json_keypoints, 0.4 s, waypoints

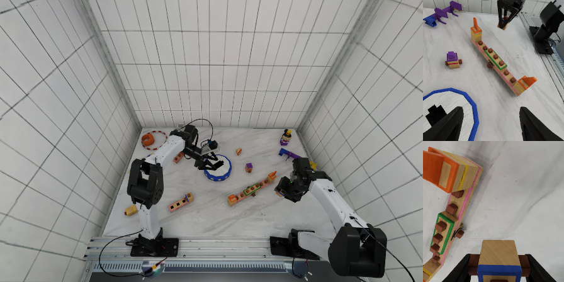R 219 -280 101, 20 19 -96, -52 -81 -27, 53. L 319 43 199, -20 -83 -53, -98 14 14, 57. Camera -129 61 893, 65 0 -76, 0 -100 0
{"right": {"points": [194.8, -302.7, 216.3, 238.2, -250.4, 110.9, 200.0, -309.4, 91.2]}, "left": {"points": [342.6, 142.6, 262.4, 281.6, 48.7, 204.7, 356.6, 37.7, 194.1]}}

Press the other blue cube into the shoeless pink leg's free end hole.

{"right": {"points": [221.8, -243.5, 239.3, 268.8, -175.8, 150.7, 256.3, -198.8, 132.3]}, "left": {"points": [338.6, 130.7, 256.5, 280.7, 37.7, 194.7, 354.9, 26.8, 187.4]}}
